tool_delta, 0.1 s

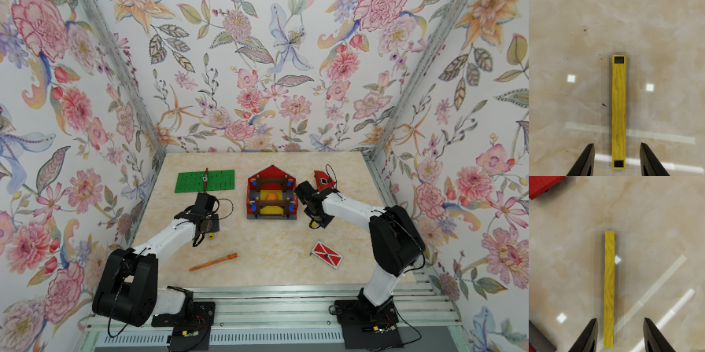R 242 806 467, 33 88 34, 70 2 -72, 37. L -218 808 431, -7 88 46, 99 0 14, 35. Camera 872, 1 76 65, 100 -1 0

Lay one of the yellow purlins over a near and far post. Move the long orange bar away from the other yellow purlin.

R501502500498500500501 L500500500500500500501
